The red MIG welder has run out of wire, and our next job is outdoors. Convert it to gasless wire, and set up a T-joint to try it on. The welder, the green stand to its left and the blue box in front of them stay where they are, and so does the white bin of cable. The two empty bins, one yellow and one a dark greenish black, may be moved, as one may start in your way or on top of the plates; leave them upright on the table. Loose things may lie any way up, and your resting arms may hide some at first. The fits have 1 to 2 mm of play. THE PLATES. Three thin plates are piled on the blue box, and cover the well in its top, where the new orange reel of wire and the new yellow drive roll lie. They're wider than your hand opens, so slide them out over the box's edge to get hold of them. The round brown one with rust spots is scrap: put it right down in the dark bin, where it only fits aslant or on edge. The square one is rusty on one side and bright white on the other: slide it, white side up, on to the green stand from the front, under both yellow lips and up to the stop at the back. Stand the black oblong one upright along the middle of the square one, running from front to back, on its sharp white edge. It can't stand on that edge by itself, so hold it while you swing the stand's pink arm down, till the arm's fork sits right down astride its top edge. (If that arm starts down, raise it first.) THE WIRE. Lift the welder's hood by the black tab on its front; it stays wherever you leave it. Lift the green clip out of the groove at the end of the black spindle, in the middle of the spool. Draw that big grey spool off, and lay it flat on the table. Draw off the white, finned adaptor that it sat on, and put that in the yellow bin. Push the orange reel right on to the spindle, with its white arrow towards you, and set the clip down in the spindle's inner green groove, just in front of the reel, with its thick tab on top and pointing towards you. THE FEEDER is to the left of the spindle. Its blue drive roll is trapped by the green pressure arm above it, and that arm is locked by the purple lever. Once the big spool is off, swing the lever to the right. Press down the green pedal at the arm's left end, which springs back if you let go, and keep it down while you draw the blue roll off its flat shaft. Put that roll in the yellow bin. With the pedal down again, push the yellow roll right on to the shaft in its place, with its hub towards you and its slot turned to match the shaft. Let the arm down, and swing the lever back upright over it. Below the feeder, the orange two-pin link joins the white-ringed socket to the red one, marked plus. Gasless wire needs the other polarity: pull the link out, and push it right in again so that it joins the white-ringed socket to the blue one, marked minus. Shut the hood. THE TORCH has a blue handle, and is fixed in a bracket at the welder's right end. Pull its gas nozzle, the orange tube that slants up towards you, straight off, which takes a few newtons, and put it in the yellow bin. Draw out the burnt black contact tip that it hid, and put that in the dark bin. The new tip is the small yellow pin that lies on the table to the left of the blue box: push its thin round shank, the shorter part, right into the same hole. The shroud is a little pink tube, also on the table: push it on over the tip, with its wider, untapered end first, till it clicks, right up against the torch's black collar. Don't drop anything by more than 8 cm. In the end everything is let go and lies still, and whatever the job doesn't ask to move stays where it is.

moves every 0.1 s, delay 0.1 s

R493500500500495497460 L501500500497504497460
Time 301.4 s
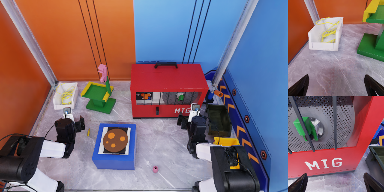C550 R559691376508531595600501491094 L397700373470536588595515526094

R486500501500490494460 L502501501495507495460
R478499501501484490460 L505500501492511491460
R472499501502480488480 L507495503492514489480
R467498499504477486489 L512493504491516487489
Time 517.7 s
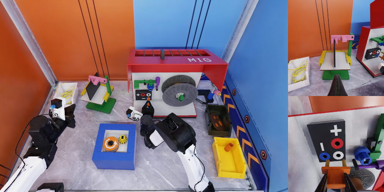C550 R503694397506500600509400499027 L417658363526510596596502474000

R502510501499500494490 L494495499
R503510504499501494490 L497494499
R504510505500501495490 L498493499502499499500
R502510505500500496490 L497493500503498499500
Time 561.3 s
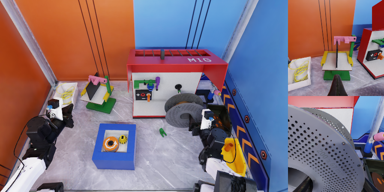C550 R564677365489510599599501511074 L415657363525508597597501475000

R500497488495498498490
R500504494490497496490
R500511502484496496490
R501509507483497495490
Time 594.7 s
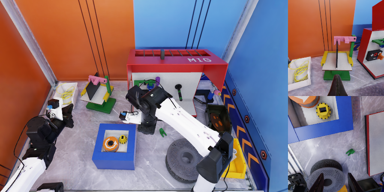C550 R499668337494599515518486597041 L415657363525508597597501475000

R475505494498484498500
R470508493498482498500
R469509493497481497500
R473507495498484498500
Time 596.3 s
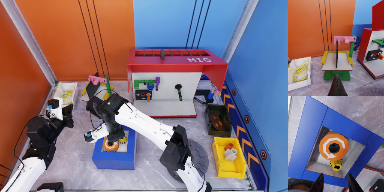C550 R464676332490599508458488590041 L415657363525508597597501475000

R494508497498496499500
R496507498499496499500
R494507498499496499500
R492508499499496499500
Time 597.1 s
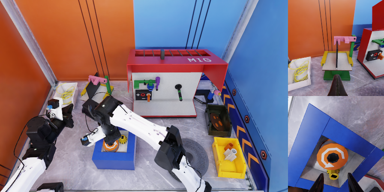C550 R459680332490599507450489586041 L415657363525508597597501475000

R500504499
R500504499
R500504499
R500504500
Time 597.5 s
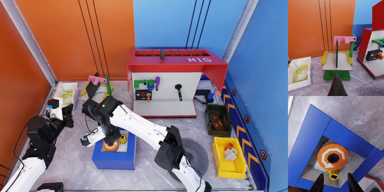C550 R459680332489599506449489586041 L415657363525508597597501475000

R501504500
R501502500
hold
hold
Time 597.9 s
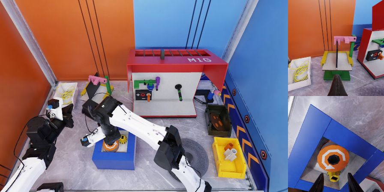C550 R459681331490599506449490586041 L415657363525508597597501475000

R501501500500500499537
R501500500500500499537
R501500500500500499521
hold
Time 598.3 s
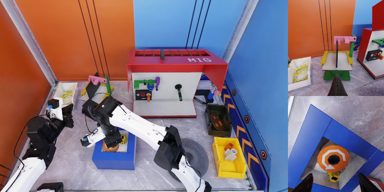C550 R459681331490599505449490586077 L415657363525508597597501475000

hold
hold
hold
R500506500500498498500
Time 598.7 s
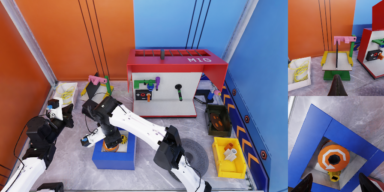C550 R459681331490599505449491586078 L415657363525508597597501475000

R500511500499497497500
R500511501499497497500
R500511501499497497500
R501509501499496497500
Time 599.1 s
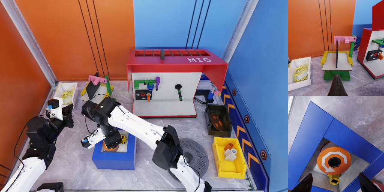C550 R459683331493600504447493585078 L415657363525508597597501475000

R500508500499496497500
R500507500500497498500
R501508500499497497500
R502508500499497497500
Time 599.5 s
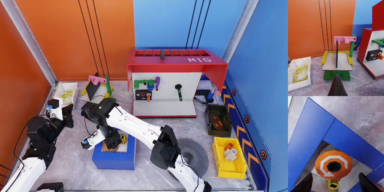C550 R459686332495600503444495583078 L415657363525508597597501475000

R502509500499497496500
R502507500499498497500
R502503500
R502500500
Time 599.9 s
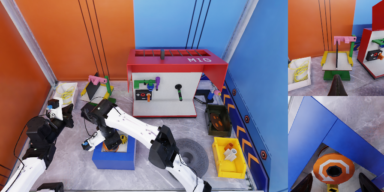C550 R459689332497600501442497582078 L415657363525508597597501475000

hold
hold
R502500500
hold
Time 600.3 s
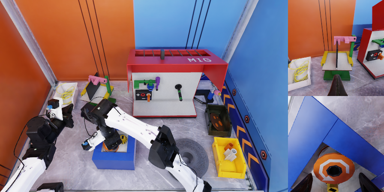C550 R459688332497600501442497581078 L415657363525508597597501475000

R501503500
R501506500
R501509500
R501511501500500498500
R499508501
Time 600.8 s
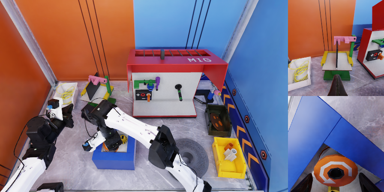C550 R459690331499600500442499581078 L415657363525508597597501475000

R498507502
R499507502
R499507501
R500504501
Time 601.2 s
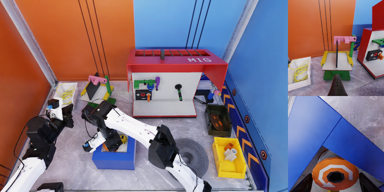C550 R459691331499600500442499581078 L415657363525508597597501475000

R500502501
R500503501
R500503501
hold
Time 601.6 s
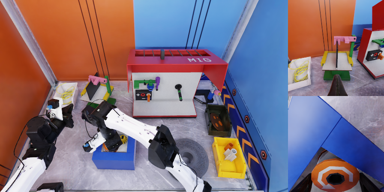C550 R459692331499600500442499581078 L415657363525508597597501475000

hold
hold
R500498500
R500497499
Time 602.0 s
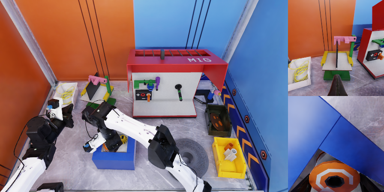C550 R459693332500600501442499581078 L415657363525508597597501475000

R500497499
R500497499
R500498500500500500460
R500497500500500500460
R500498500500500500460
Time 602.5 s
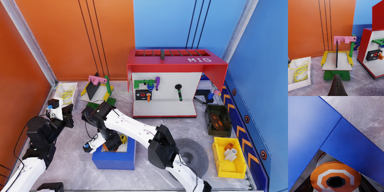C550 R459693332500600501442499581071 L415657363525508597597501475000

R500498500500500500460
R500498500500500500460
R500498500
hold
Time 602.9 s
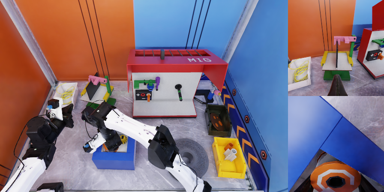C550 R459693331500600501442499581071 L415657363525508597597501475000

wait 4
R502490502501501503490
R503480504502501505490
R505470504504501508490
R505459503505500510490
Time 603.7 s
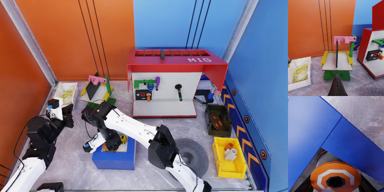C550 R459692331499600501442499581071 L415657363525508597597501475000

R506452503506500512490
R506452504506500512490
R505456504506502514490
R503459504505503516490
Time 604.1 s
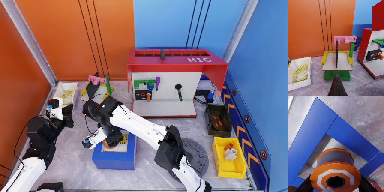C550 R460680332490599506442489581071 L415657363525508597597501475000

R500462504504506521490
R496464506504508526490
R492470509503510530490
R487471513504511533490
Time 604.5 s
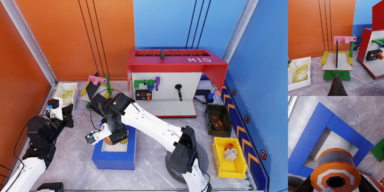C550 R464671332478597510448479583071 L415657363525508597597501475000

R483474518504511534490
R481474521504511536490
R482476525504511536490
R484475527504511537490
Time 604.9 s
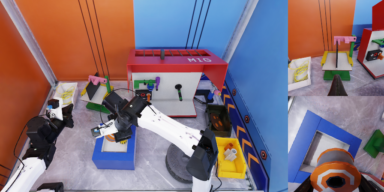C550 R465669335458590515464468588071 L415657363525508597597501475000

R487474529506511538490
R489473531507510538490
R492472532508509538490
R494469534509509538490
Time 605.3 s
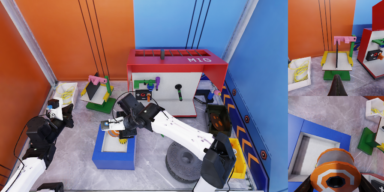C550 R468671340443580521482463591071 L415657363525508597597501475000

R498469533510509537490
R502469532510508536490
R507468531512508536490
R511467531513508535490
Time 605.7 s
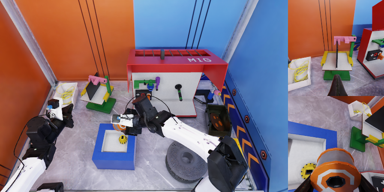C550 R473675350429563532505460591071 L415657363525508597597501475000

R517467529514508534490
R520466528515508533490
R525465525516509531490
R528465522517509529490
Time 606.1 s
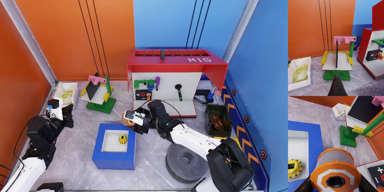C550 R482679358423548543526461588071 L415657363525508597597501475000

R519462515516506524490
R521462513517506523490
R525463512517507523490
R525467509516507521490
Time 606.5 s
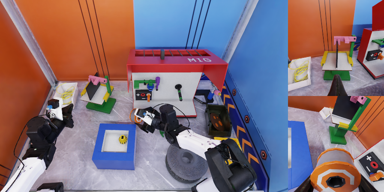C550 R490680363423536553540463584071 L415657363525508597597501475000

R531469509515509520490
R532468508516510519490
R533470507515510518490
R537472507514513518490
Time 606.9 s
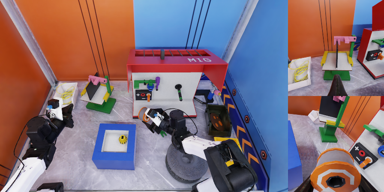C550 R502682366427525564556466576071 L415657363525508597597501475000

R538472506514515518490
R534473506513514516490
R538476506511517516490
R542476507511519516490
